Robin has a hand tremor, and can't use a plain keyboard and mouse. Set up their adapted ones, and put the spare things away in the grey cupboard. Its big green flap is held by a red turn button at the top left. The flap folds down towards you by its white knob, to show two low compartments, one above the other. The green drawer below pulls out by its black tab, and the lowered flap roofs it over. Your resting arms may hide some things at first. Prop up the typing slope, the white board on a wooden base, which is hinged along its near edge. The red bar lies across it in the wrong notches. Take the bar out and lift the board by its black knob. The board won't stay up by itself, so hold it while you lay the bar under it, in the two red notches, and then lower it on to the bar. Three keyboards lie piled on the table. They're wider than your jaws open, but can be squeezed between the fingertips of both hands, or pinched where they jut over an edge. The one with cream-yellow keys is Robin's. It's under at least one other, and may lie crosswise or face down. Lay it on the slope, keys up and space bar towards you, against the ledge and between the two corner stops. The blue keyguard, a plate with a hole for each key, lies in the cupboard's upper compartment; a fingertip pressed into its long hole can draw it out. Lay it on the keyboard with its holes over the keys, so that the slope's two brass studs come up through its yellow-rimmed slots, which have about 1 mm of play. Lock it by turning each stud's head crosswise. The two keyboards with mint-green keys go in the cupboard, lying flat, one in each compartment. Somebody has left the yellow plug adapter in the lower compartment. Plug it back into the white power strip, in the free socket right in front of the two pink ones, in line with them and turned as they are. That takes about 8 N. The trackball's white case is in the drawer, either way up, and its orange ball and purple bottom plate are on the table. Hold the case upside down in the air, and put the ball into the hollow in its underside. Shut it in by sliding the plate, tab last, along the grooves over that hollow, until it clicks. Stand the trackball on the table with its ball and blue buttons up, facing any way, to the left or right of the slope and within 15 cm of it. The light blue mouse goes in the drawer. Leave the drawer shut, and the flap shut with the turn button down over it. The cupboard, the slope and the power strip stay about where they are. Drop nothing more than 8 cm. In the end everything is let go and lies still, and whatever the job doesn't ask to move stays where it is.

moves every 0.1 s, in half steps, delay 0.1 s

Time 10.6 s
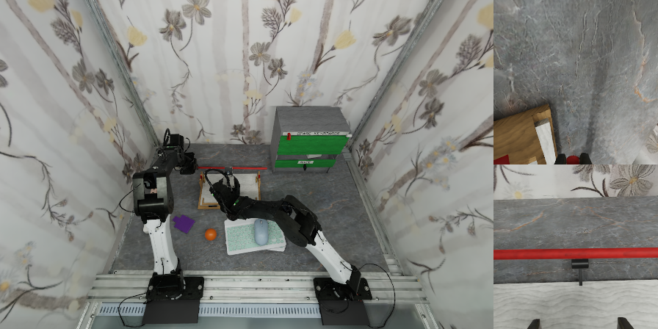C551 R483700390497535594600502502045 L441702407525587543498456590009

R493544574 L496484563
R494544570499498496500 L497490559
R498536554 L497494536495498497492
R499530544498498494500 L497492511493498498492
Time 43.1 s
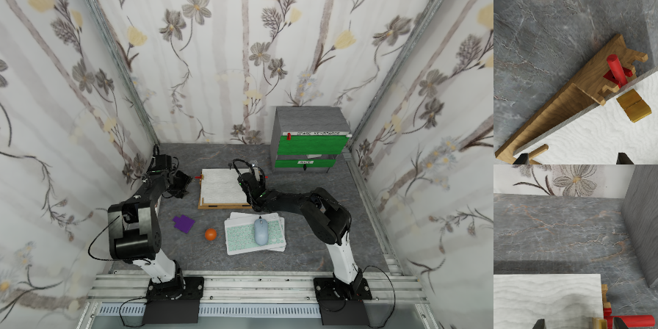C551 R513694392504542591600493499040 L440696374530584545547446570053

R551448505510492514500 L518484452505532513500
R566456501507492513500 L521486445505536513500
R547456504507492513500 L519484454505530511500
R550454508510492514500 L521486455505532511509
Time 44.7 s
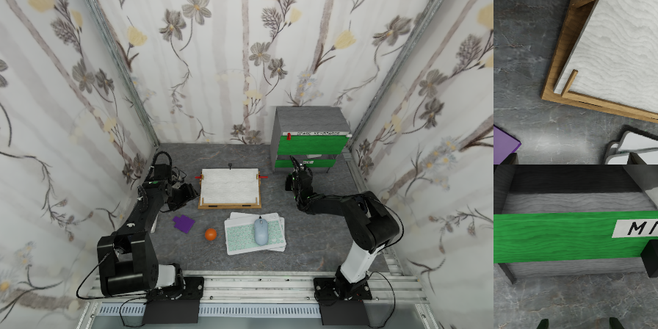C551 R562697394504547588600496497035 L445692354532587538584455530067

R543466524512486507500 L520496449504532515509
R553470527512486507500 L521496445505536517505
R541468522512488507500 L517496454504530514500
R526474526512488505500 L519498445505536517500
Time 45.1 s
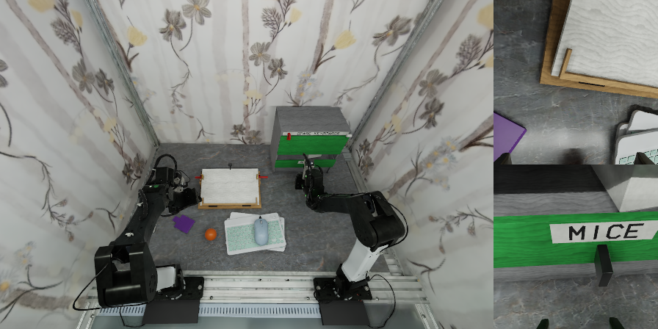C551 R574698397504547588600497497035 L448691349532588536590460518075

R515482527510486506500 L522502436506542521500
R502486531509486504500 L527502423507550525505
R500488533509488504500 L527500421507552527505
R491484544511490503500 L525502423507554527500
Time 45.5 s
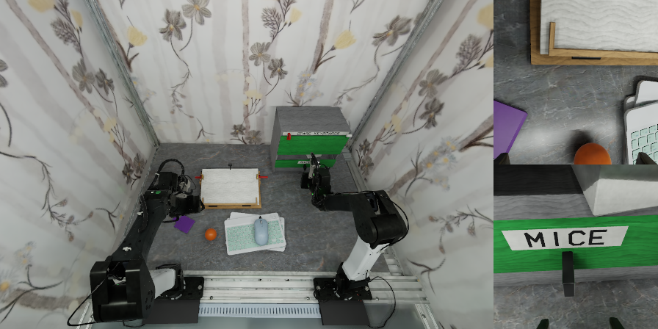C551 R579699398503548588600498498035 L451690342531589533595467499078

R484478556514490505500 L525508421505554528500
R483476562514492505500 L525512421505554528500
R487480561514492505500 L523514422505554528500
R487476545514494505500 L513512441502538522500
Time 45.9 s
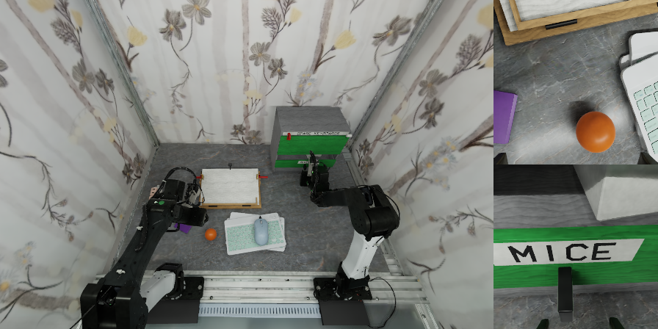C551 R579702404501548588600498500035 L456690332529591530594479473080

R488474532512494505500 L509516448501534520500
R489468521512494505500 L509518454501530518500
R489466520512494505500 L510520452503532518500
R489466520512494505500 L506514461502524514500
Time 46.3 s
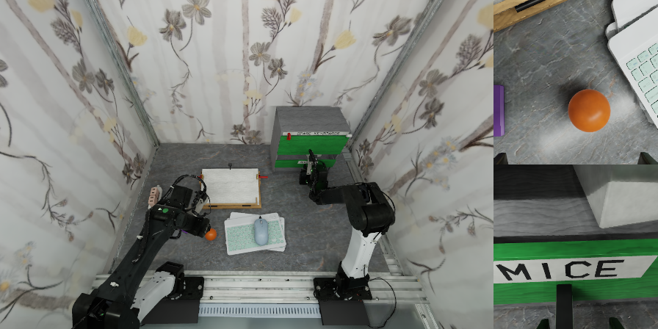C551 R579703406501548588600498500035 L458692326526593527589488457080

R489466520512494505500 L504514470504522514500
R490470517511494503500 L504516474503518512500
R493478512509496502500 L504520474503520512500
R497490505 L505516478503518510500
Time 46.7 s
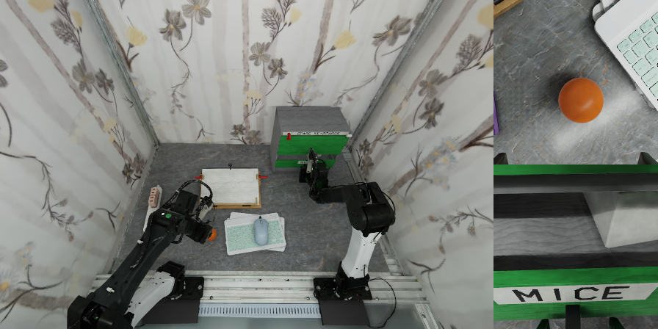C551 R578700409499544590600500502035 L460694322523594525585493448080

R499496502 L502510485504514507500
L503512489504514507500
L502516493506516507500
L502514493506514507500
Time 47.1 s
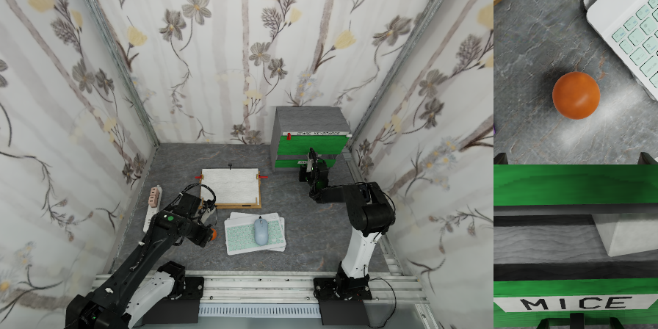C551 R577699409498542591600500503035 L461696320522595524582496442080

R502502499498500501495 L501508496505510505500
R502502499498500501495 L501502496505508503500
R502502499498500501490 L501502496503506503500
R499502498498500501490 L500502494503506503500
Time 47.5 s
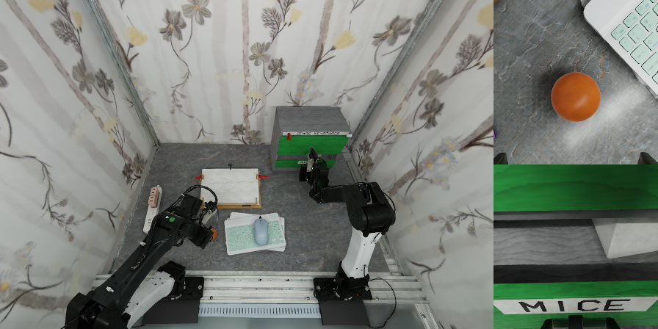C551 R578699409498542591600500503030 L461697320521595524580497441080

R499504496498500501490 L500502494502506501500
R499504496498500501490 L498502494
R499504496498500501490 L499502496
R499504498498500501492
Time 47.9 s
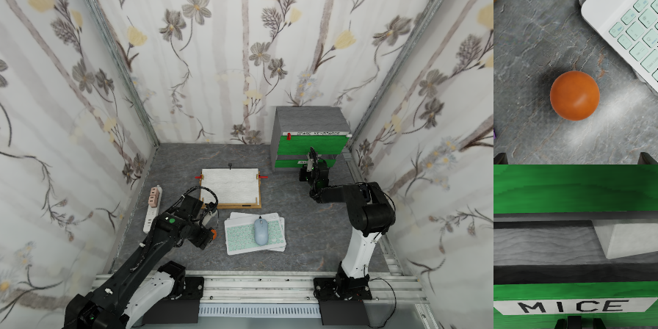C551 R577699409498542591600500503014 L461697320521595525579499439080

R499502498498500501494
R501502498498502499495
R501504498498502499495
R503504497498502499495
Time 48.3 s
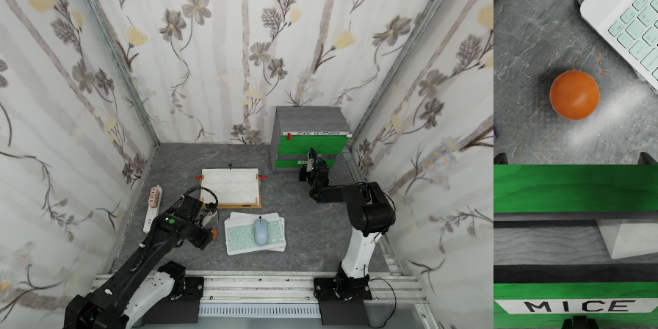C551 R577699409496542591600501504009 L461697320521595525579499438080

R504502499499504498495
R504502499499502498505
R504504499
R506502498
R504504499
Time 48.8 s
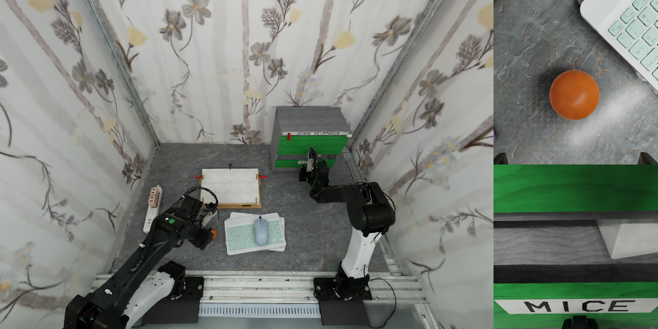C551 R577699409496542591600500504009 L461697320521595525579499438080

R503502497
R506504498
R506502498
R504502499
R503504497
R503502497
R504502499
R501502498
hold
R501504487
R502504477
R501504450
R501504425
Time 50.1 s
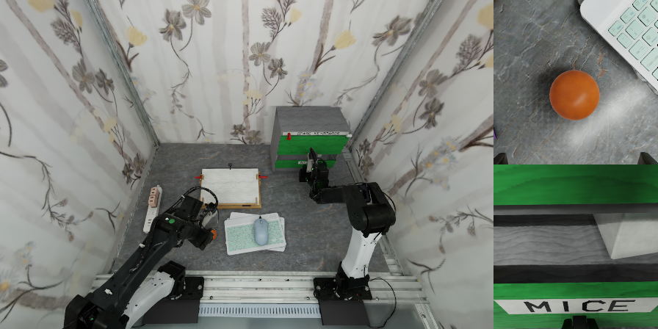C551 R577699408497542591600500503009 L461697320521595525579499438080

R503504410
R505504408
R503504427
R503504427
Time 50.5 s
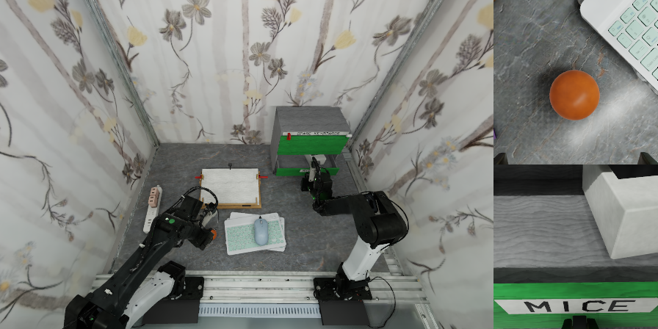C551 R577699394497542591600499503009 L461697320521595525579499438080

R504504429
R503504427
R504504437
R503504450
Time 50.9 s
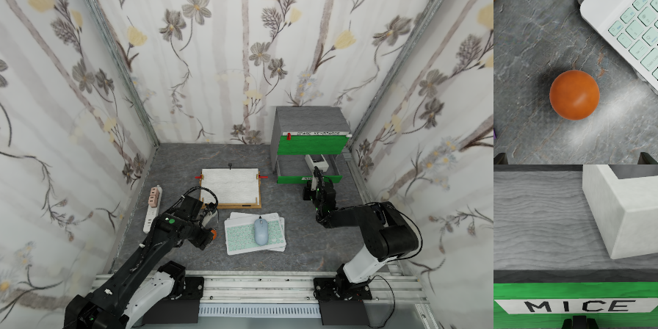C551 R578699383497542591600499503009 L461697320521595525579499438080

R501504458
R501504465
R503504470499502502500
R502504477
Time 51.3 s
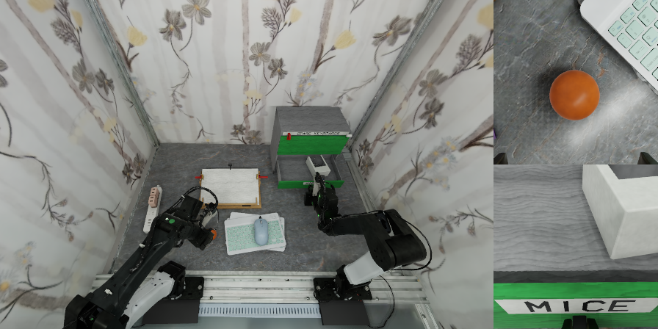C551 R578699377498542591600499503009 L461697320521595525579499438080

R502504477
R502504477
R502504475
R502504477
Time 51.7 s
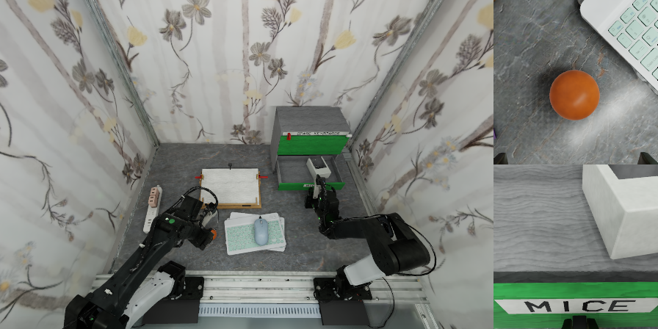C551 R578699375498542591600499503009 L461697320521595525579499438080

R502504483
R501504489
R500502492
R500502494
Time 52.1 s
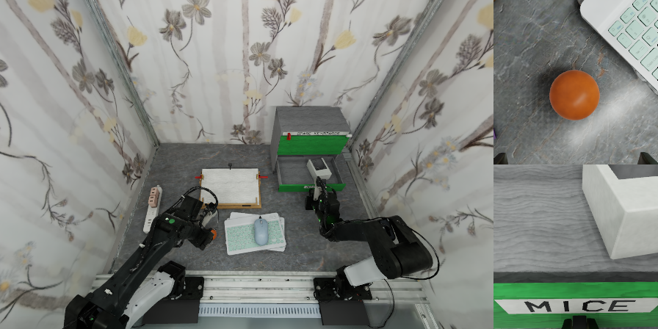C551 R578699373498542591600498503009 L461697320521595525579499438080

R500504494
R500504494
R500502494
R500502494
R501502496
hold
R500502500499500502527
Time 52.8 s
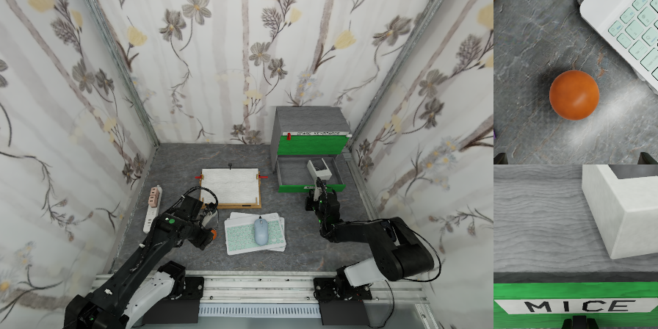C551 R578699372498542591600498503009 L461697320521595525579499438080

R500502500499500502527
R496500501501498502517
R487488507505494503500
R488486509505492503500
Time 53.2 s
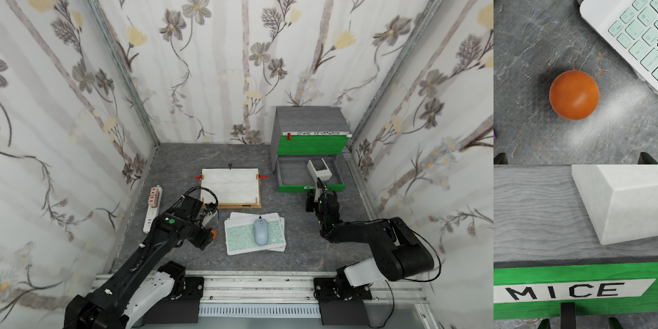C551 R580701371501545589600499500034 L461697320521595525579499438080

R488486509505492503500
R488486509505492503500
R490486509505494503500
R492486508506496500500
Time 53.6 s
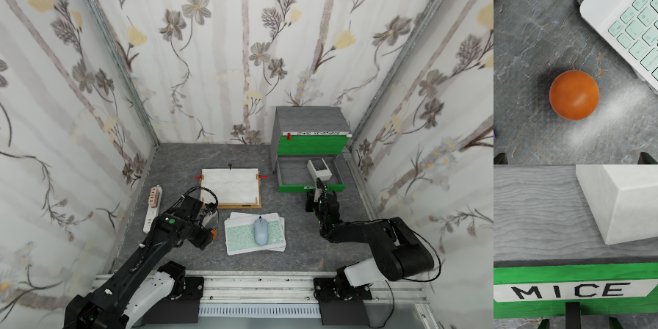C551 R579701371499545589600500501034 L461697320521595525579499438080

R496486507
R498488507
R499494504
R499496504
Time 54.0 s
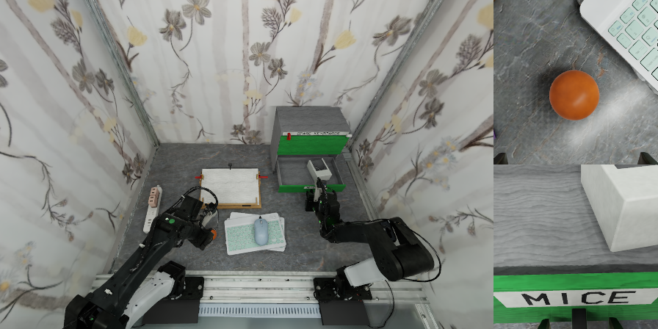C551 R578700372498543590600500502034 L461697320521595525579499438080

hold
hold
hold
R501504498
